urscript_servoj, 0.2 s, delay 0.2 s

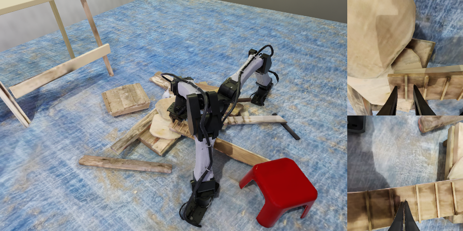R joints 78 132 114 -43 4 -17, 123 150 83, 16 46 -87, 98 3 20, 0. L joints -44 105 84 -64 -6 43, 275 165 103, 15 1 -99, -99 -8 -15, 23. Camera -99 756 844, 39 -59 -70, -83 -55 0
servoj([1.3695, 2.3060, 1.9834, -0.7515, 0.0756, -0.2980]) # right
rq_move(255) # right
servoj([-0.7630, 1.8300, 1.4616, -1.1109, -0.0978, 0.7427]) # left
rq_move(190) # left

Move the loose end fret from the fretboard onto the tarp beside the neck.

servoj([1.3675, 2.3194, 1.9827, -0.7539, 0.0739, -0.2998]) # right
servoj([-0.7616, 1.8374, 1.4528, -1.1137, -0.0978, 0.7425]) # left
rq_move(255) # left
